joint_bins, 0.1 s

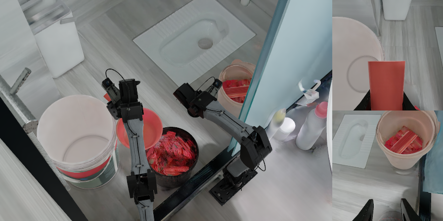R joints 3 79 70 -64 41 78, 283 -318 402, 24 -65 -72, -97 -19 -15, 38. L joints -32 124 136 -64 -21 -25, 488 -13 462, 68 0 -74, 1 -100 1, 32. Camera -224 349 1874, 35 -31 -89, -66 -75 0

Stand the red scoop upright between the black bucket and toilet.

130 125 128 128 126 126 104 126 129 126 129 127 125 0
